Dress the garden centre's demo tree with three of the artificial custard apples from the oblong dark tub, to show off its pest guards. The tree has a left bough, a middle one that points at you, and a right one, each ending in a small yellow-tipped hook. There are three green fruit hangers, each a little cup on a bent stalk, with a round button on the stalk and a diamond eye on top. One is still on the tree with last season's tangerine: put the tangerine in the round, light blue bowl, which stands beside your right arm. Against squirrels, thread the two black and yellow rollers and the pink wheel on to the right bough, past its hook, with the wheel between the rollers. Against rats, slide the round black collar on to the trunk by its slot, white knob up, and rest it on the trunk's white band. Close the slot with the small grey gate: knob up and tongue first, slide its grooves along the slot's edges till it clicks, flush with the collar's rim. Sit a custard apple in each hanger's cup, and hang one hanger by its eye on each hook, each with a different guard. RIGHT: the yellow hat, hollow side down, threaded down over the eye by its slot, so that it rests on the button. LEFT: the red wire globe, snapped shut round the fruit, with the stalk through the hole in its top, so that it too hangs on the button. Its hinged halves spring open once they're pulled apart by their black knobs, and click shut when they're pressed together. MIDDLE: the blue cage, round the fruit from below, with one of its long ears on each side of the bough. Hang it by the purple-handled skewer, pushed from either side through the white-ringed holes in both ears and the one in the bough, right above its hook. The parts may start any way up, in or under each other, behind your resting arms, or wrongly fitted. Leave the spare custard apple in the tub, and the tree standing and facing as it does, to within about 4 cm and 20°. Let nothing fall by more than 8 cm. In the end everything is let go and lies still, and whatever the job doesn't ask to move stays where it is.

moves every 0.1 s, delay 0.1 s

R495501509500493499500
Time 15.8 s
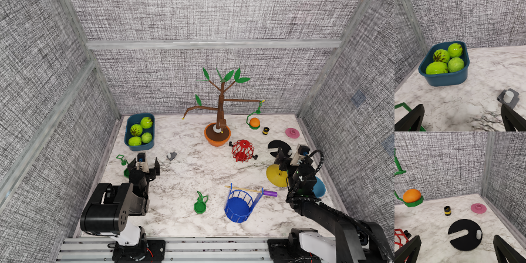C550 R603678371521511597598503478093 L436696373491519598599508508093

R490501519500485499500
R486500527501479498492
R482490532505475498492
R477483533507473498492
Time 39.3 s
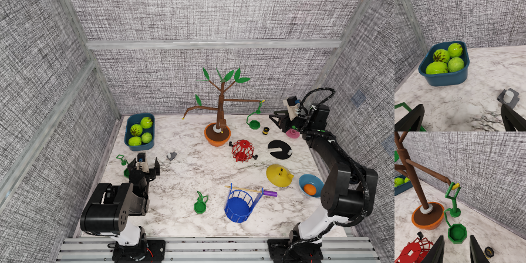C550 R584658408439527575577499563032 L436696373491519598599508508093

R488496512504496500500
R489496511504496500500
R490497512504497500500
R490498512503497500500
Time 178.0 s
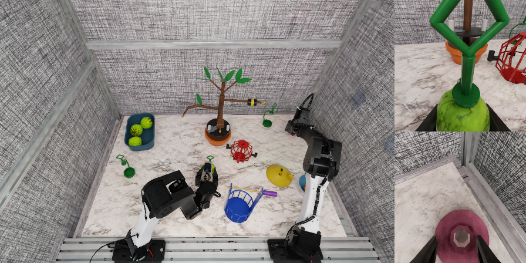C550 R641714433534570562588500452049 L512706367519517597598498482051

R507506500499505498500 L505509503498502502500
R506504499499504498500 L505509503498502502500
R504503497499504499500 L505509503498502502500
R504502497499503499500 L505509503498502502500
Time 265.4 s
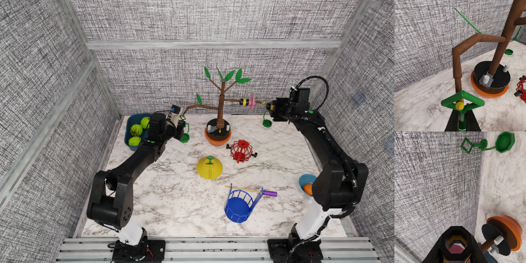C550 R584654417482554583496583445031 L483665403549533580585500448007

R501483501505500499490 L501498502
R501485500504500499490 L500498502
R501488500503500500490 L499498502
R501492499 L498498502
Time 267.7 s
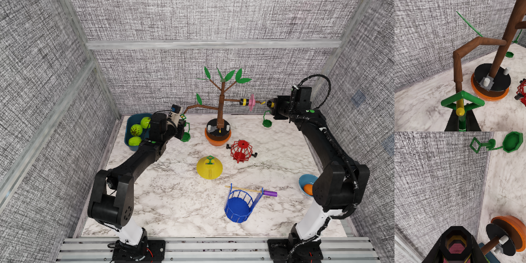C550 R584651417482550585496585448031 L483665404549531581586499449007

R495498500 L501508503
R495498501 L501507503
R497498501 L500505501
R499498501 L500505500
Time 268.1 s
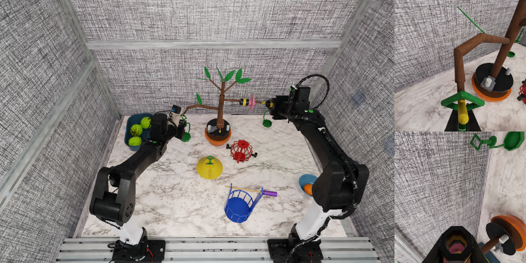C550 R583651417482550585497586448031 L484666405549531582586500449007

R500498500 L500505499
R499498500 L500506499
R500498500 L500506499
R499498500 L500506498
L500506498
R499498500 L500506498
R499498500 L500506498
L500506498
L500506498
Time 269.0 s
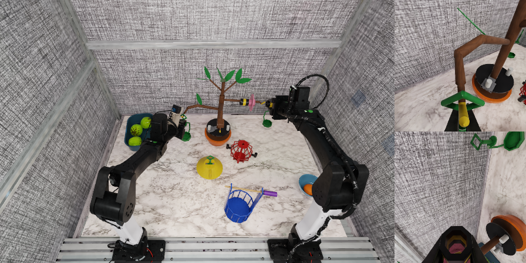C550 R583651417482550585496586448031 L484666406549530582586500449007

L501506498
L501505498
L502505498
L502505498
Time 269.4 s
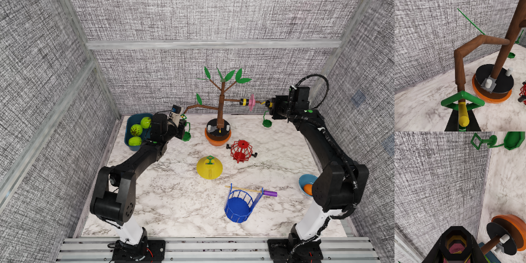C550 R582650417482550585496586449031 L484666406549530582586500449007

L501505498
L501505498
L501505498
L502506498
L501505498
L501505498
L501505498
L502505498
L502506498
L501505498
R497500501 L500506498
R494500501 L501506498
R493501501 L501506498
R493502501 L501506498
R493503502 L500506498
R494503502 L501506498
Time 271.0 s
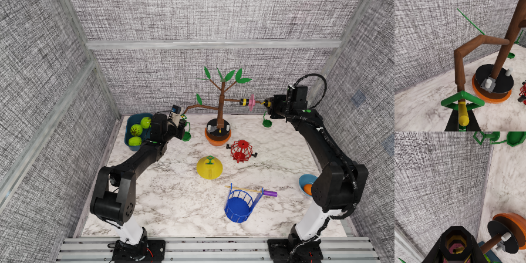C550 R580649417482549585496586449031 L484666406549529582586500449007

R493504502 L501506498498501501534
R494506503 L501506498498501501534
R492506503 L500506499498501501524
R490506503 L499504499
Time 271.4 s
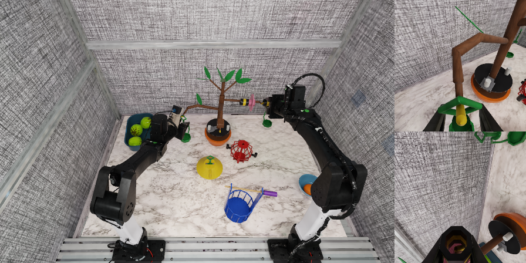C550 R579649417484549586496586450031 L484667405550530581585499447040

R487505503 L498503499
R486506503 L499502499
R484506504 L498502499
R481506504499497502490 L498502499
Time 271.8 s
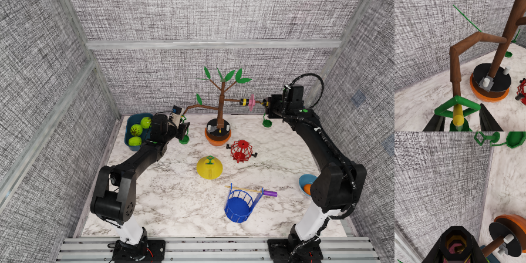C550 R579649417487549586496586450031 L485667405551530581585499447040

R479506504499496502490 L498503500
R476506505499495502490 L499503499
R473506505499494503490 L499502499
R472506506499493503490 L498502500
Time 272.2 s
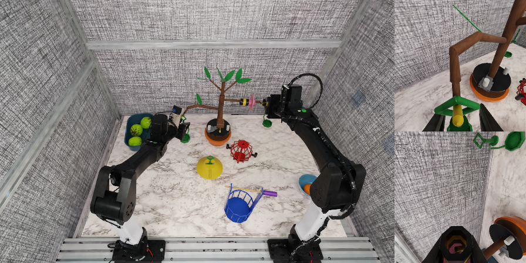C550 R579649417490550586496586450031 L485667405551530580585499447040

R469506506500493504490 L497503500
R466506506500492504490 L498502500
R465506507500491505490 L498502499
R463506507500490505490 L498502499
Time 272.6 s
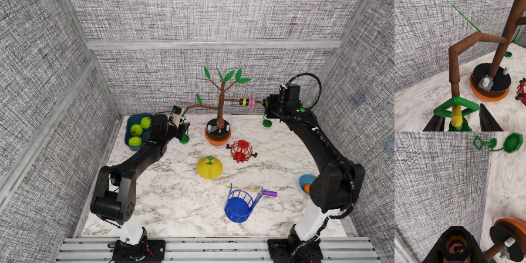C550 R578649417493550586495586450031 L485667405551530580585499447040

R461506507500490505490 L498502500
R460506506500490505490 L498502500
R458506506500489505490 L498502500
R457507506500489506490 L498502500
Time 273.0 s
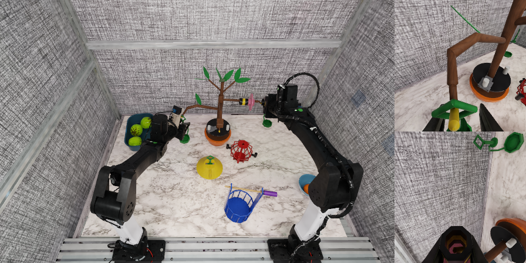C550 R577648418495550587495587450031 L485667405551530580585499447040

R457509506499489506490 L499502499
R456510506499488506490 L498502499
R454511506499488506490 L498502500
R453512506498487505490 L498501500
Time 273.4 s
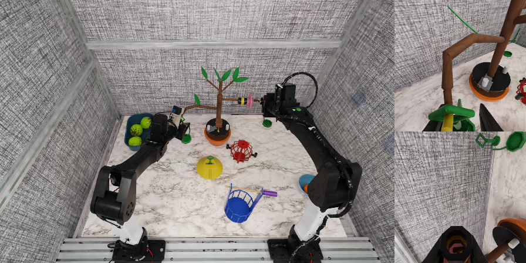C550 R576647418496549587494587451031 L485667405551530580585499447040

R452512506498487505490
R462502507501490505490 L498501500
R481502507501495504490 L498501500
R491510508499498502490 L498501500
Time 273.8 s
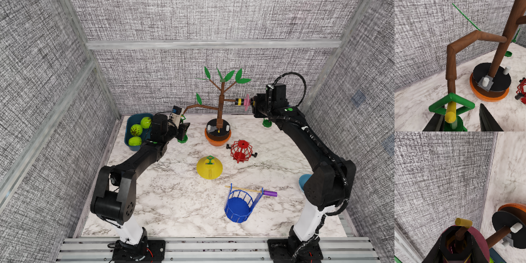C550 R564648418485549586496586450031 L485667405551531580585499447040

R491509508499498502490 L498501500
R491509508499497502490 L498501500
R492509508499497501490
R492509507499497501490
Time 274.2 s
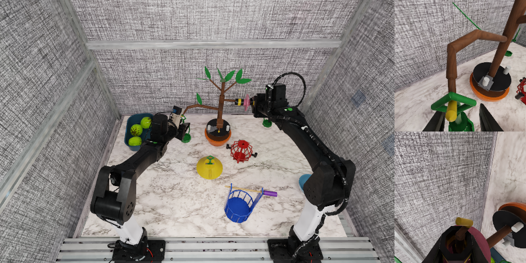C550 R564648418485549586496586450031 L485667405551531580584499446040

R492509507
R492509507499497501490 L498499501
R492510507499497501490
R492510507499497501490
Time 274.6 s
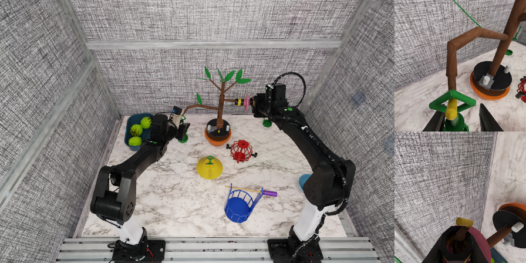C550 R564648418485549586496586450031 L484668405551532580585499447040

R492510507499497501490 L500498500
R492510507499497501490 L500498500
R492509507 L500498500
R493509506 L499498500
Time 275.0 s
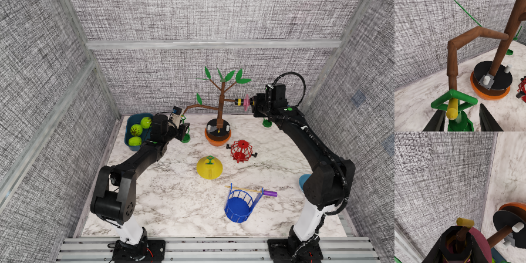C550 R563648419485549586496586450031 L484668405550532580585499447040

R496509504 L499498500
R498509503 L500498500
R498509503 L500498500
R499509503 L500498500
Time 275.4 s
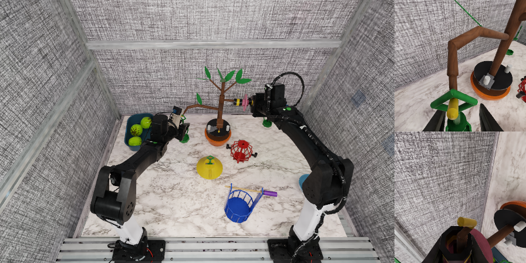C550 R562648419483549586496587450031 L484668405550532580585499447040

R499509503 L500498500
R499509503 L500498500
R499509503 L500498500
R499509503 L499498500
R499509502 L500498500
R500508501 L500498500
R500507500 L500498500
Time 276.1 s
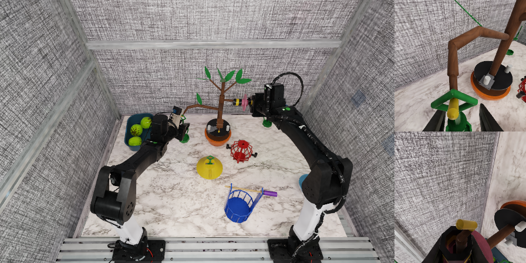C550 R561649420482548586496587450031 L484668405550532580585499447040

R500507500 L500498500
R501507500 L500498500
R501507500498500499530 L500498500
R501506500498500499530 L500498500
R501507500498500499525 L500498500
R501507499 L500498500
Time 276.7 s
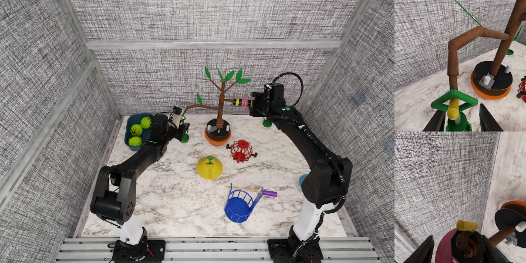C550 R561649420482548586495587451059 L484668405550532580585499447040

R501507499 L500498500
R502508498 L500498500
R502508498 L500498500
R502508498 L500498500
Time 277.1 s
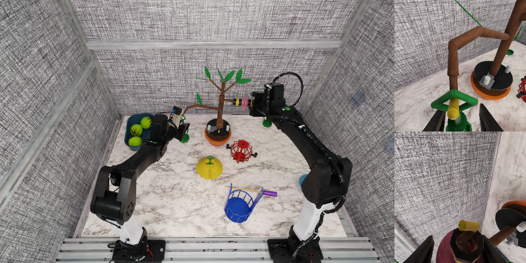C550 R561648420482548586495587451059 L484668405550532580585499447040

R502508498 L500498500
R502508498 L500498500
R502508498 L500498500
R502508498
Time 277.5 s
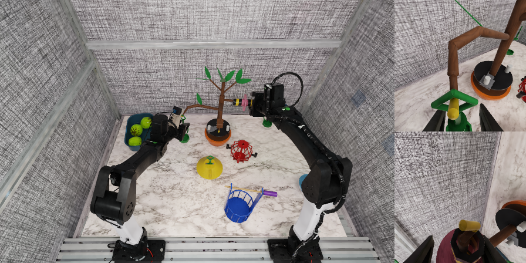C550 R561648420481547586495587451059 L484668405550532580585499447040

R502508498
R502508498
R502508498 L500498500
R502507498
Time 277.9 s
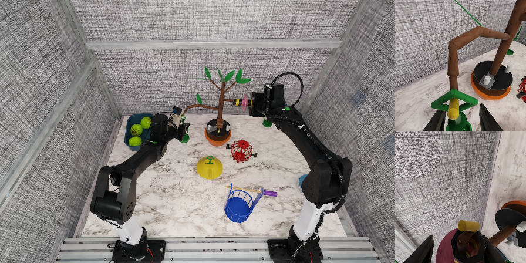C550 R561649420482548586496587450059 L484668405550532580585499447040

R501506499
R501504499
R501503500
hold
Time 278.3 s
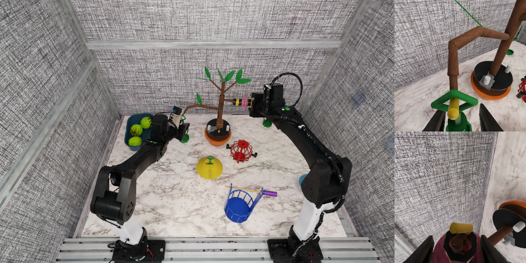C550 R561650420482550585496586449059 L484668405550532580585499447040

hold
hold
hold
hold
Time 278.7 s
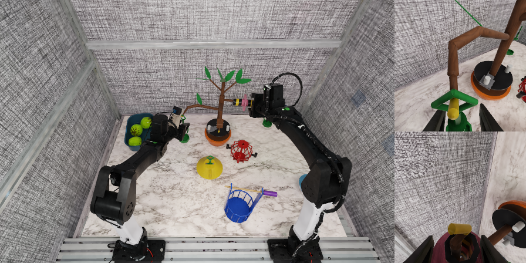C550 R561650420482550585496586449059 L484668405550532580585499447040

hold
hold
hold
hold
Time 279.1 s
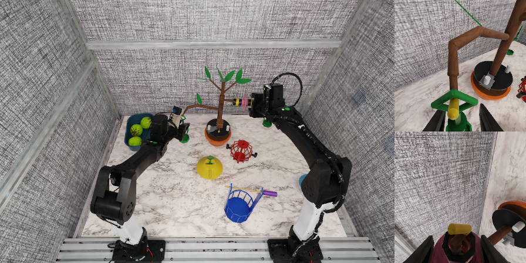C550 R561650420482550585496586449059 L484668405550532580585499447040

hold
hold
hold
hold
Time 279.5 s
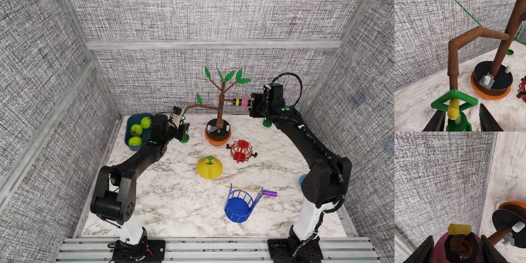C550 R561650420482550585496586449059 L484668405550532580585499447040

hold
hold
hold
hold
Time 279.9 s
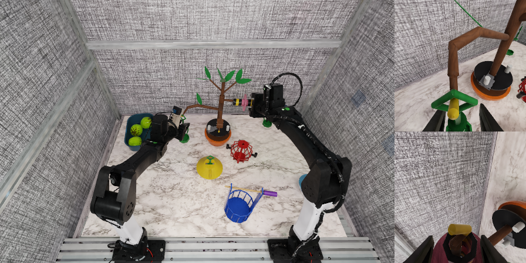C550 R561650420482550585496586449059 L484668405550532580585499447040

hold
hold
hold
hold
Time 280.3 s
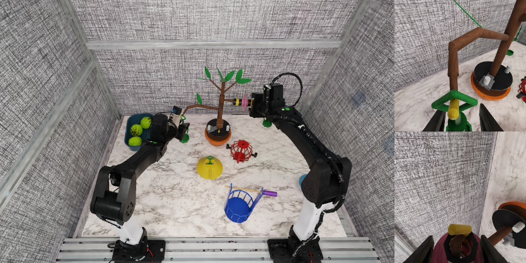C550 R561650420482550585496586449059 L484668405550532580585500447040

hold
hold
hold
hold
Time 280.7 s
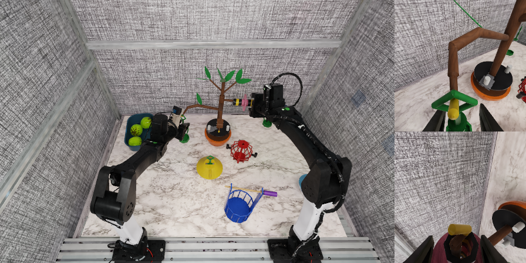C550 R561650420482550585496586449059 L484668405550532580585500447040

hold
hold
hold
hold
hold
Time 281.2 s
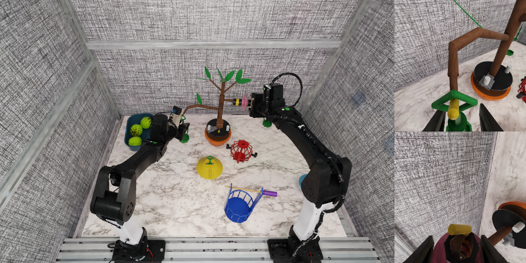C550 R561650420482550585496586449059 L484668405550532580585500447040

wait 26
R503493487 L493496489
R505487474 L486491478
R505485461504496498500 L475493470498497501500
R503475453510492496500 L466501468495495503500
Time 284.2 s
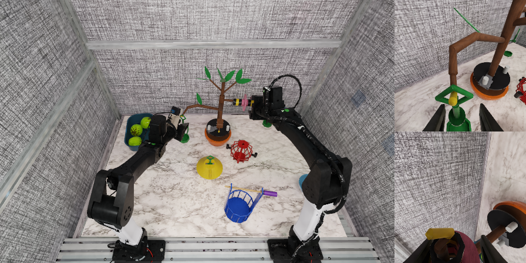C550 R562653416483552583497584446059 L481663400550529582585500448040

R501474461511492496500 L472512477492496504500
R496484470512489495500 L471529486487494507513
R491488480515487494500 L468540493484492509513
R490492482514487494500 L467543494483491509508
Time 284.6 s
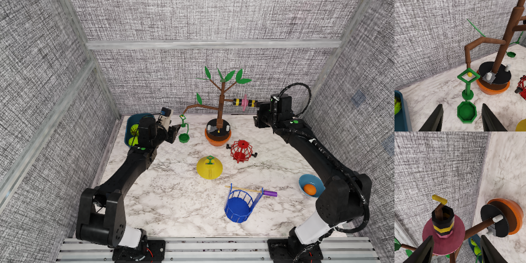C550 R564652406480548585505587452059 L473660396545531584588501453049

R489485482517485494493 L462541497483488510510
R488477482521484494493 L460539498483487510510
R488476482520485495500 L463534500485489509505
R489477483520485495500 L461532505485488510509
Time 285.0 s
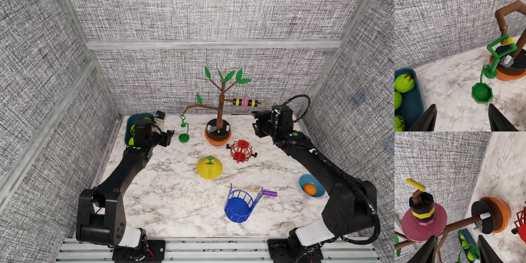C550 R562658399472543586519590461053 L461670395530546583593503464062

R489478484521484495500 L460533509485488510509
R490480484520485495500 L464535509485489510506
R490481484520485494495 L462538510484488510509
R490479484521485494495 L461538512483488510509
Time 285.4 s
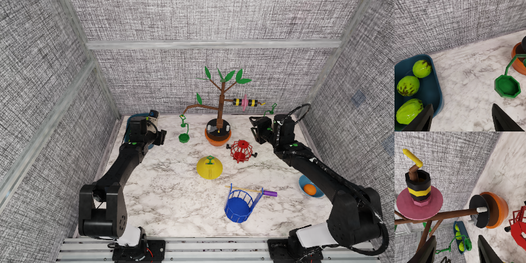C550 R559660394463535586529592474051 L450675398517556581596507475075

R492479484520486495500 L462534513484488510505
R492479484520485494500 L461535514484488510505
R491479484520485494500 L461536515483488510505
R491481484520485494500 L461536516484488509500
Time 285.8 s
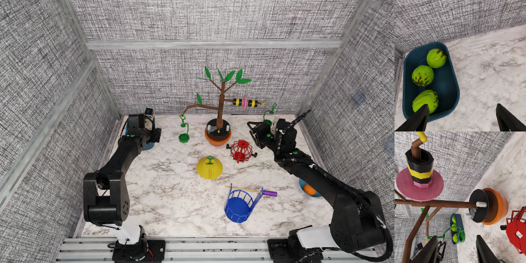C550 R557662390454529584537592489048 L440680405503564576598513485083

R491482483520485494494 L461536517483488509500
R491483483520485494494 L461537517483487509500
R491483483520485494500 L461536519483487509500
R490483483520485494500 L462538519483488509500
